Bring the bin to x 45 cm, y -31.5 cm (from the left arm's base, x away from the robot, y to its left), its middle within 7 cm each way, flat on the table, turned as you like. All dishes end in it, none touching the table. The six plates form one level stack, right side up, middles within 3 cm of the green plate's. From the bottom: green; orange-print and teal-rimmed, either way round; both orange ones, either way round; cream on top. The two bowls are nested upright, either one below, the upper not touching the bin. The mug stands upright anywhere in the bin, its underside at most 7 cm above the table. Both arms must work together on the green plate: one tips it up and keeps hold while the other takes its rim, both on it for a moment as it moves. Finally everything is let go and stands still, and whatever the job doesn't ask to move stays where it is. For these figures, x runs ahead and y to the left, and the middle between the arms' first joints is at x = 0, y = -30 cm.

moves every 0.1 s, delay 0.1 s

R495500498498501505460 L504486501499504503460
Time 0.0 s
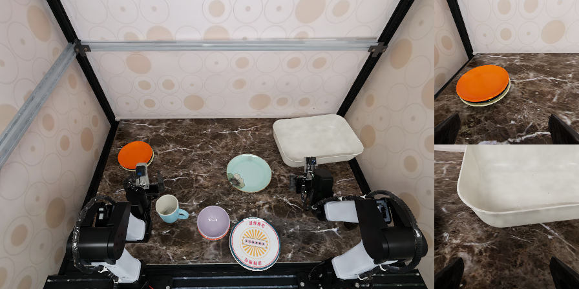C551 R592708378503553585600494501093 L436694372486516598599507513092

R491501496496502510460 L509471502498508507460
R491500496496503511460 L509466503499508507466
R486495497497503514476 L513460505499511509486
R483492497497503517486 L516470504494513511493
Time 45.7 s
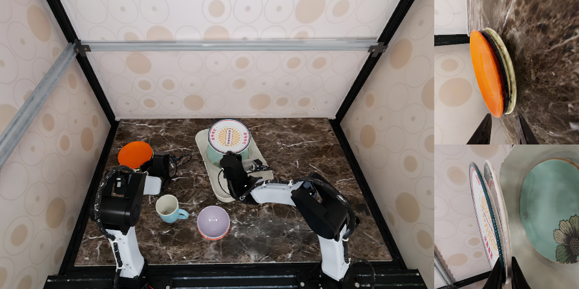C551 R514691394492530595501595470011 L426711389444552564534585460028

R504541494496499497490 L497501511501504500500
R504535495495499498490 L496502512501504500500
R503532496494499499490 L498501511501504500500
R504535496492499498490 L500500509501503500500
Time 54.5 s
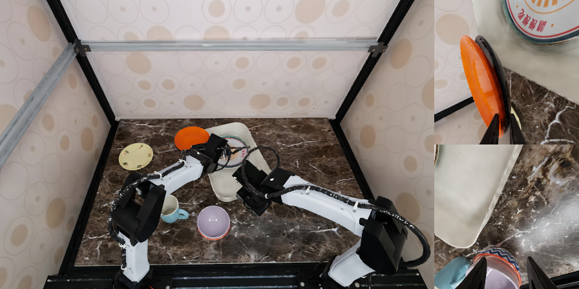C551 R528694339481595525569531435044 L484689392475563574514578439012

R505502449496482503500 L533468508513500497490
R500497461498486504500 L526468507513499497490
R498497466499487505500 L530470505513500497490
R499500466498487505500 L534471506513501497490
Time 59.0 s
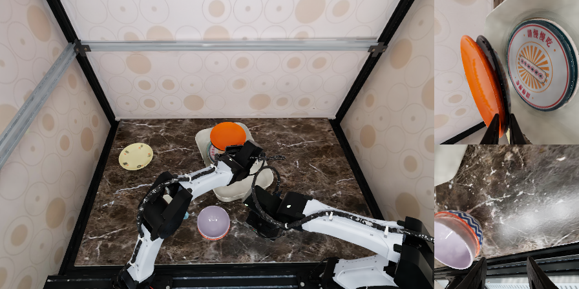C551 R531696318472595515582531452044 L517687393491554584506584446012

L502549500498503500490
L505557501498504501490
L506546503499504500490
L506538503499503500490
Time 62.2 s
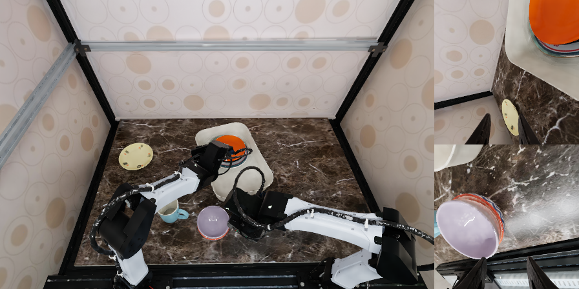C551 R517693317471594515582533453044 L484681388478549584526586457030

R494506501 L470536491488498501500
R500507501 L470538492488499501500
R501507501 L463541493487498501500
R501507500 L470538493487499501500
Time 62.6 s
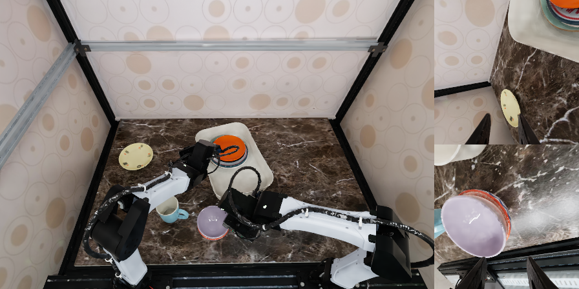C551 R515693317471594516581533452044 L472683389471550582529586458030

R501506500 L472539493488498501500
R501506500 L473541492489498501500
R500504500 L467545492488497501500
L473542492488498501500
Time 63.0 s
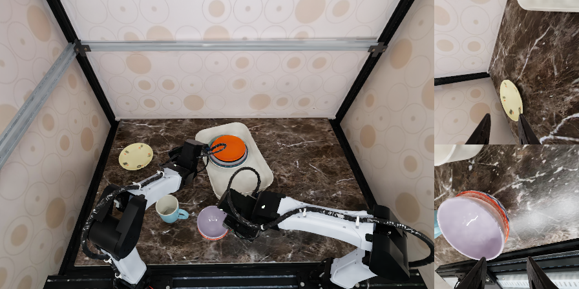C551 R515694317472595515582532452044 L461686390465550579532586460030

L473543493488498501500
L474548494488498501500
L468555494487496502500
L475554493486497502500
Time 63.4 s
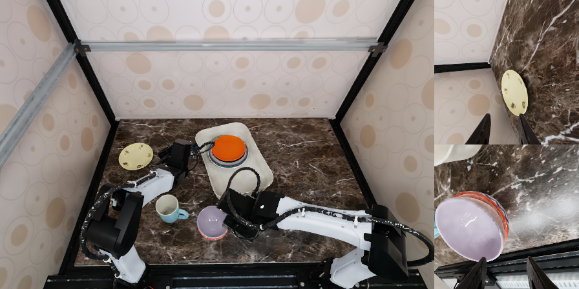C551 R515694317473595515582531452044 L450688391458549577535587465030

L475559493485497502500
L476559492485496502500
L473560492485495502500
L473559490485494502500
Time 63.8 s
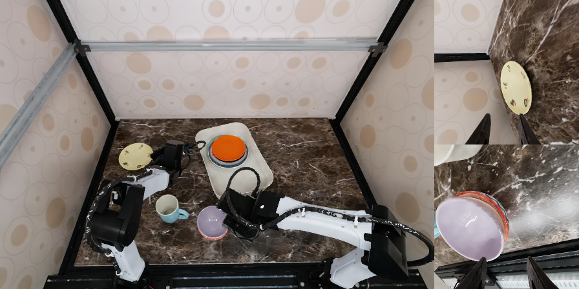C551 R515694317473595515582531452044 L441694393451548573537587467030

L483551488486497502500
L488548488487498501500
L490547488487499501500
L488549488486498501500
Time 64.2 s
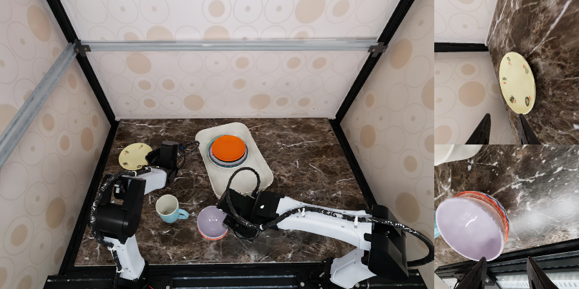C551 R515694317473595515582531452044 L435697394446547570538587470030

L488550487485498501500
L490549486485499501500
L492546487486499500500
L492545487486500500500
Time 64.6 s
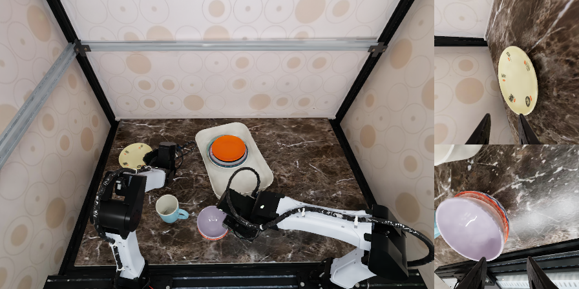C551 R515694317473595515582531452044 L431700394443547567538588471030

L492546487486499500500
L493545487485500500500
L496544487485501500500
L499541487486502499500
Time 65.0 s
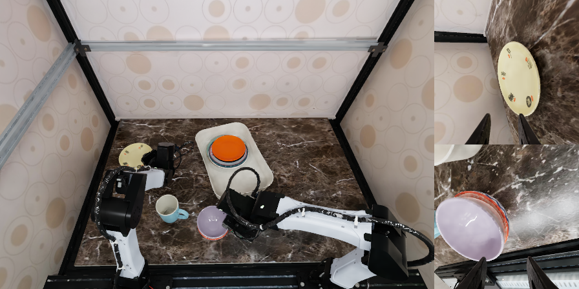C551 R515694317473595515582531452044 L429702394441547566538588472030

L500540487486502499500
L500540487486502499500
L500541487485502499500
L501537487486502499500
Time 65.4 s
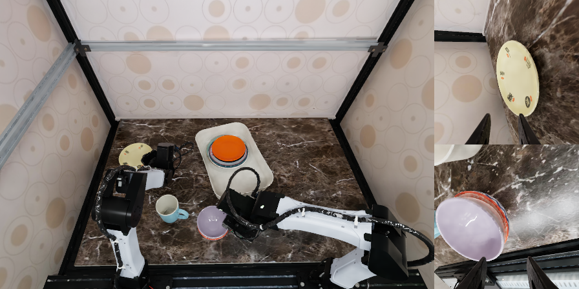C551 R515694317473595515582531452044 L428704394440547565538588471030

L502528488489502499500
L502516491493502499500
L502508495497501499500
L501503498
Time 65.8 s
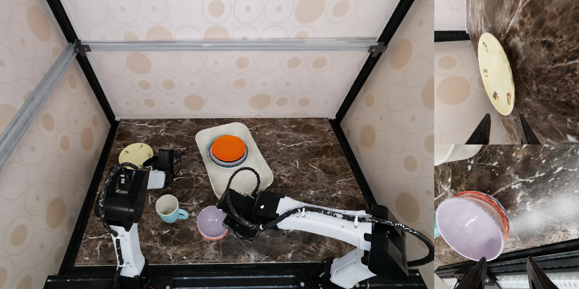C551 R515694317473595515582531452044 L428711391441554560538584462030

hold
hold
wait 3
R496511503 L496507505
R491522505 L491514509
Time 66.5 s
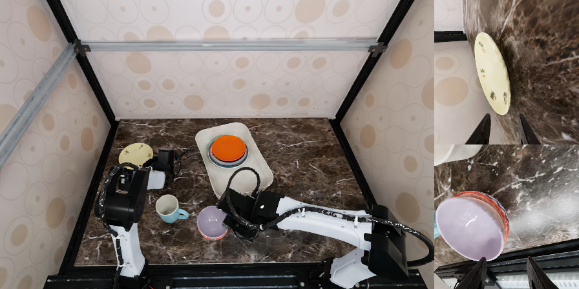C551 R515694317473595515582531452044 L428712391442555560538584461030

R489531506 L488514513
R489535506 L488508516
R491534506 L490496520503501500500
R491532507 L491497519
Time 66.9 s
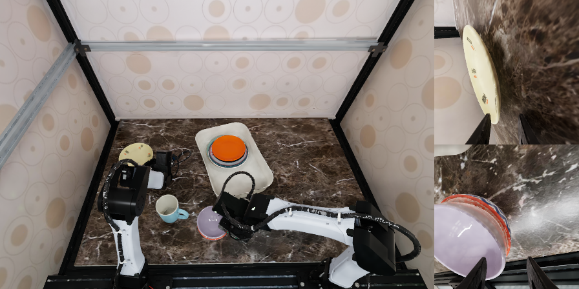C551 R512702318474596514582530452044 L425717392441556558539583461030

R493522505 L491497519
R497514504 L491497518
R499506502501500502460 L495497515
R501505502501500501460 L498497511
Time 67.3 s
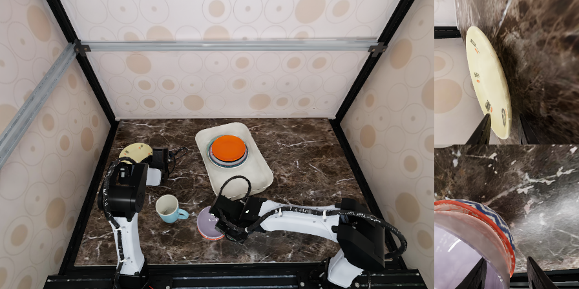C551 R509708319473595515582531452034 L421717396441555559540583462029

R503506501500500500477 L500497508
R502504501500500501488 L501497508
R502504501500500501488 L501497508
R502504499500499501488 L501497508
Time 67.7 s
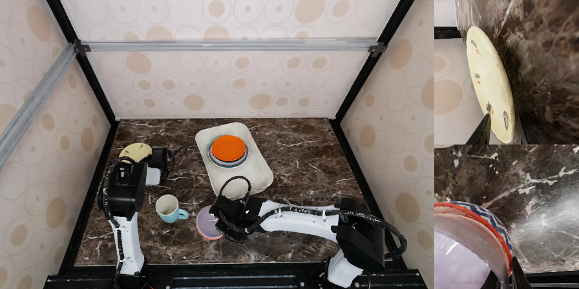C551 R509708319472595515582532452013 L421717396441555559540583461029

R503504499 L501498506501502501470
R504503499 L501499503501501501470
R504503498 L501500501501501501489
R504503498 L501501500501500500493
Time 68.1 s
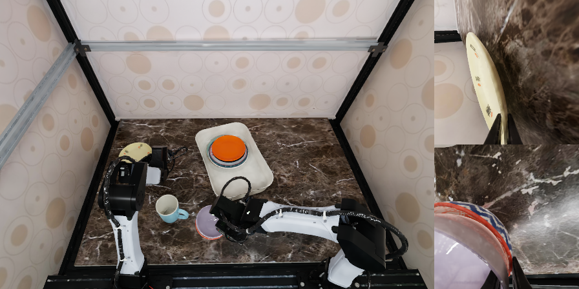C551 R509708319471594516581533452013 L421717398442555560539583460007

R504499498 L501501500501500500493
R504495498 L501501500501500500493
R510485499499495498490 L501497499
R515474500499491498490 L501493499
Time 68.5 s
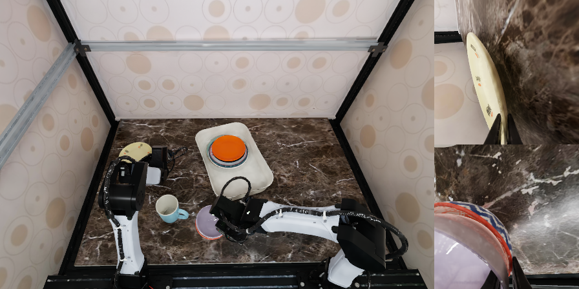C551 R509708319471594516582533453013 L421717398442555560538583460007

R530464502499485498490 L509480498501503500493
R539454504500480500490 L516467497501507500493
R538454506501479504490 L526457496501510500493
R535461505502478506490 L534450496502511500493
